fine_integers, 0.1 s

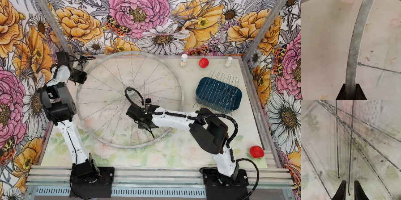R 263 50 38, 38 1 -93, 4 -100 1, 14. L 522 435 68, 47 -12 -88, -34 -94 -5, 13. Camera -124 29 928, 51 1 -86, 2 -100 -1
26270,4969,3778,30792,645,6065,1373,52239,43530,6834,29594,-5471,7694,1292

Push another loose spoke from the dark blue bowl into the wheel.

27242,2668,8699,30624,-778,6674,1384,52239,43530,6834,29594,-5471,7694,800
